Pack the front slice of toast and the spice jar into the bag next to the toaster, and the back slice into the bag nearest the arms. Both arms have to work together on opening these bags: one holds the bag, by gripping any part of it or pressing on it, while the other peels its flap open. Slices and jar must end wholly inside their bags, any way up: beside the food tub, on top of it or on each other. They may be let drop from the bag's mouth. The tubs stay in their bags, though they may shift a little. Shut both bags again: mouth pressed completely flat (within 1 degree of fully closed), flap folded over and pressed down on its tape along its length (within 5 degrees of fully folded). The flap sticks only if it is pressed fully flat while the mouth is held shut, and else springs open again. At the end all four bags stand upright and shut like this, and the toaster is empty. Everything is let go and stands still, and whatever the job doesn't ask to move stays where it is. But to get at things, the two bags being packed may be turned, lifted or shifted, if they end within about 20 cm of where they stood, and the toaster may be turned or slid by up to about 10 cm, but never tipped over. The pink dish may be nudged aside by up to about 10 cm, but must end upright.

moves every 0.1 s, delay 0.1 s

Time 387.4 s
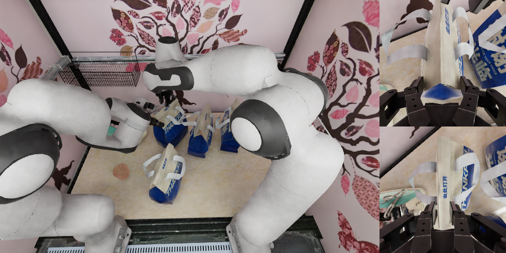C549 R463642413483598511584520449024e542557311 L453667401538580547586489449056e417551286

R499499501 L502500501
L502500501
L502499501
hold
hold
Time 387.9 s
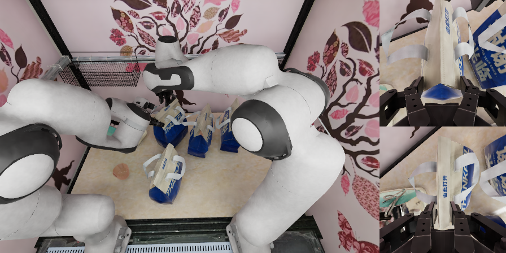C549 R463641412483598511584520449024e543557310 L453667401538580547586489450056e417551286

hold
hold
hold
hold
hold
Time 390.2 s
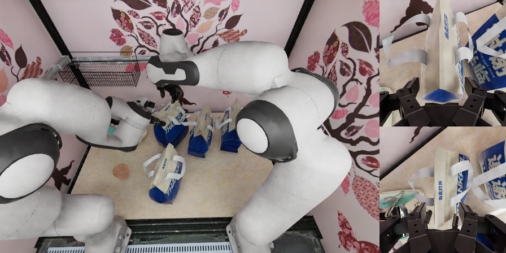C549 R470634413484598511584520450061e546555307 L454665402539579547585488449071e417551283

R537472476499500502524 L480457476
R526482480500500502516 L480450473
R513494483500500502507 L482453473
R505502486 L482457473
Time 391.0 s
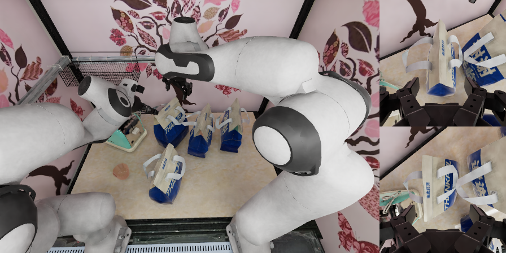C549 R479626410484598511585519450085e551553300 L447638397540578548585488449071e419555257

R500501491 L469477475
R500501491 L476488479
R500501491 L478493479
R500501491 L480497480
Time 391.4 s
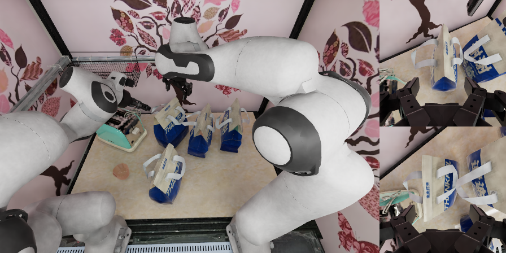C549 R479626410484598511585519450085e551553300 L441629393540578548585488449071e420558249

R500501491 L480498481
R501501491 L481498483
R501500494 L483500484
R501499497 L486501485
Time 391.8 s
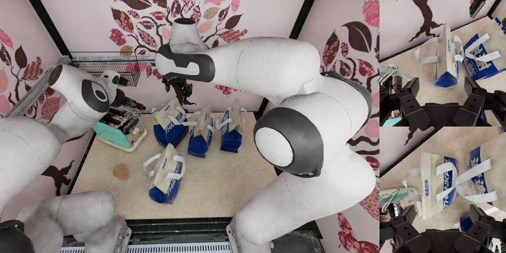C549 R479627408484598510585519450085e551552300 L436627391539579548585488449071e421560245

L487502486
L488503486
L488503486
L489503487
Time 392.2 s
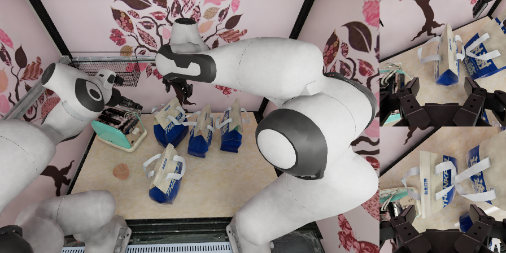C549 R479627407483598510584519450085e552552299 L434625390539579548585488449071e421561243

L491505488
L493506489
L495507490
L496508490
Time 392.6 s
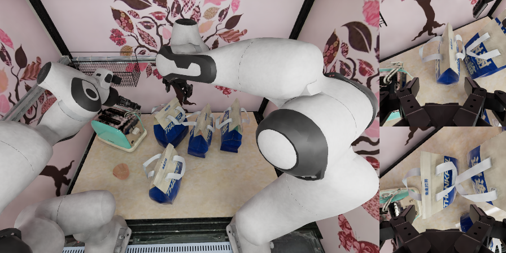C549 R479627408483598511584520450085e552552299 L433624389539579548585488449071e421562242

L496508490
L496508490
L496508490
L496508490
L496507492
L497504494
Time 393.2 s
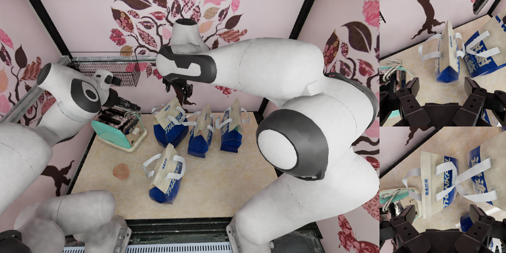C549 R479627408483598511584520450085e552552298 L432626387539579547585488449071e422562242

L498502497
hold
hold
hold
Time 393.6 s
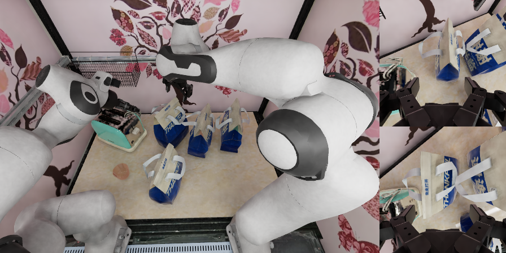C549 R479627408483598511584520450085e552552298 L432626387539579547586488450071e422563240

hold
hold
hold
hold
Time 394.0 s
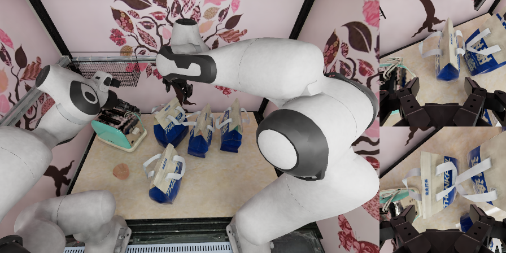C549 R479627408483598511584520450085e552552298 L431626387538580547586488450071e422563240

hold
hold
hold
hold
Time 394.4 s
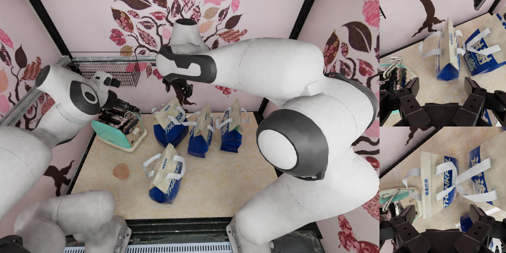C549 R479627408483598511584520450085e552552298 L431626387538580547586488450071e422563240

hold
hold
hold
hold
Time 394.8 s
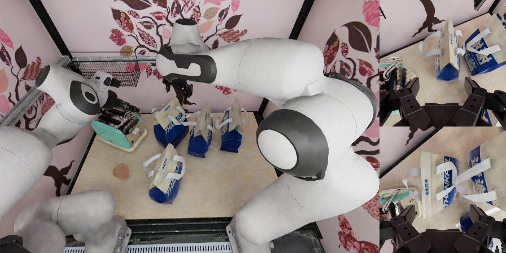C549 R479627408483598511584520450085e552552298 L431626387538580547586488450071e422563240

done
